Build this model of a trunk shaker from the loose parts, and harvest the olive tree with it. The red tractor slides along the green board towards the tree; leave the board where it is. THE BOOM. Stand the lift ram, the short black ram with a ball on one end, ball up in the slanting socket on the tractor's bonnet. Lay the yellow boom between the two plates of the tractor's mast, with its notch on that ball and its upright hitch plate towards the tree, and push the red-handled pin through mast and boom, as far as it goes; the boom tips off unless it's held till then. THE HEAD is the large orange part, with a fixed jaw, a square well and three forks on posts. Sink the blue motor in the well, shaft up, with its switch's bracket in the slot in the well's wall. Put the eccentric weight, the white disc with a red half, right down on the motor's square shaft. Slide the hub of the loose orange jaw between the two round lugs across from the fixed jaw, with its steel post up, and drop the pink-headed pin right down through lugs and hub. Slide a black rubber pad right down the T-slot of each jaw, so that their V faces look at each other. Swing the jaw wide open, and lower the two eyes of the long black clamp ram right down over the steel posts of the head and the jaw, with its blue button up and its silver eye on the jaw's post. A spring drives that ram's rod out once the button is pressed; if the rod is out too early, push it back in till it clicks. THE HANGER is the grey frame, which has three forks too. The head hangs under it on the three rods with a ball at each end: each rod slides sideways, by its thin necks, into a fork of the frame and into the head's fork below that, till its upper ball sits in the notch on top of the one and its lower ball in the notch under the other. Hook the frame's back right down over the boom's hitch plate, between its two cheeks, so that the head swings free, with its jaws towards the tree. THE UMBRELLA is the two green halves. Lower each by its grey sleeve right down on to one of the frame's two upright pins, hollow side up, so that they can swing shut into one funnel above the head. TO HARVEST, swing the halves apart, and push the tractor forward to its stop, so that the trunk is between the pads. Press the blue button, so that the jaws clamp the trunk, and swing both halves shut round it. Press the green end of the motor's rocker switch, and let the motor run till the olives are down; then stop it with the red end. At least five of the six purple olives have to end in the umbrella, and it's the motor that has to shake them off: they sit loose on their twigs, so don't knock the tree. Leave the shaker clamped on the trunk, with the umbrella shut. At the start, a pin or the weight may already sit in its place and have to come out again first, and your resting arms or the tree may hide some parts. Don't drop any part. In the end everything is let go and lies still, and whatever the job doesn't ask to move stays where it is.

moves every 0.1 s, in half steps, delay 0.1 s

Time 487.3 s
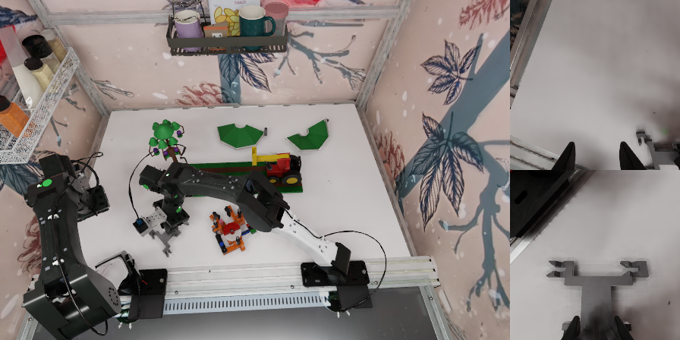C557 R429714331469589468430501571028 L386686337483594530588501548037

R502500500500500500491
R502500500500500500491
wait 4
R508478498
R512458497
R520414495500510502490
R524370497502520506490
R534328498502534510490
R538302502505544518490
R554308502507556520490
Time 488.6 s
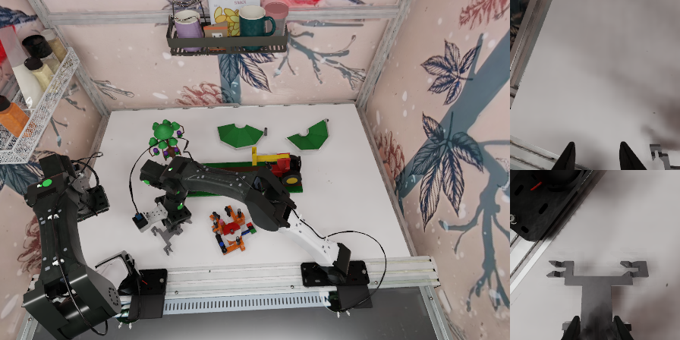C557 R434699330465589470439503579028 L386686337483594530588501548037

R568326503507566520490
R580352506507576522490
R586366508509584526490
R596382512511592531490
R601390517512598535490
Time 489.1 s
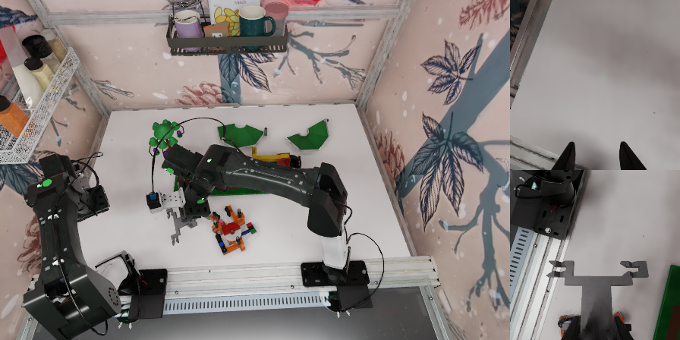C557 R455675327452587491478498597028 L386686337483594530588501548037

R607406521512604537490
R613420525512606539490
R619442527512608539490
R625458530512610539490
R625480532512610539490
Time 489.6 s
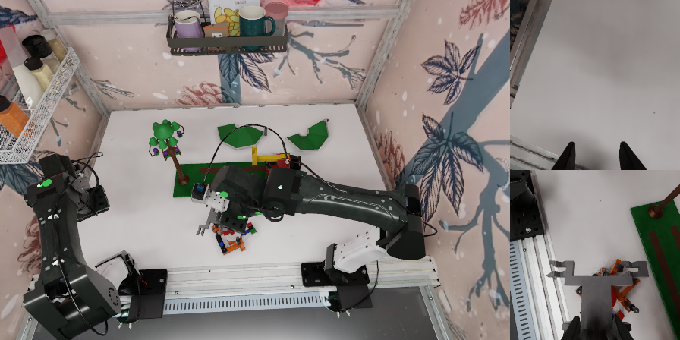C557 R481668325447581525534493594028 L386686337483594530588501548037

R627496534512608539490
R625526534512602535490
R621544533513596533490
R599568534513582529490
R577582533513570529490
